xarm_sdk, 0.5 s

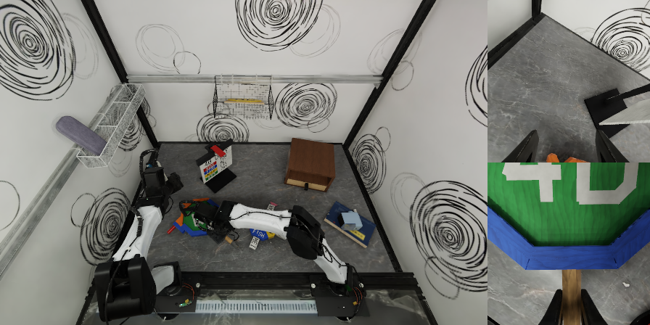R 184 143 51, 16 15 -98, 77 -63 3, 16. L 358 351 176, 80 8 -59, 34 -88 35, 59. Camera -137 52 894, 64 -1 -77, 0 -100 1
right.set_servo_cartesian([184.1, 142.9, 50.6, 178.2, -12.3, 51.2])
right.set_gripper_position(143)
left.set_servo_cartesian([357.7, 350.6, 175.9, 149.6, -46.9, 44.3])
left.set_gripper_position(539)

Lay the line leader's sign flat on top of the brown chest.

right.set_servo_cartesian([242.2, 21.4, 141.3, 170.3, -17.4, 31.7])
right.set_gripper_position(0)
left.set_servo_cartesian([357.6, 350.8, 175.9, 149.5, -46.9, 44.5])
left.set_gripper_position(540)
